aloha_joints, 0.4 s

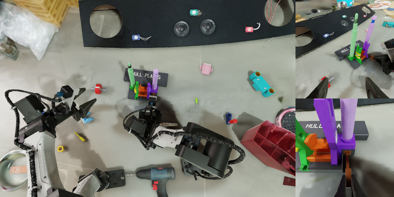R joints 56 107 41 5 57 56, 304 -37 41, 84 -26 -48, -29 -96 0, 8. L joints 25 78 54 -34 66 56, 326 212 225, 58 -74 -34, -79 -61 0, 60. Camera 87 17 829, 30 -5 -95, -15 -99 0
[0.437, 1.363, 0.941, -0.594, 1.157, 0.975, 0.64, 0.970, 1.861, 0.713, 0.087, 0.997, 0.985, 0.09]

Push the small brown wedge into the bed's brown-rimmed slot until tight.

[0.437, 1.363, 0.941, -0.594, 1.157, 0.975, 0.64, 0.926, 1.875, 0.717, 0.181, 1.003, 0.918, 0.00]
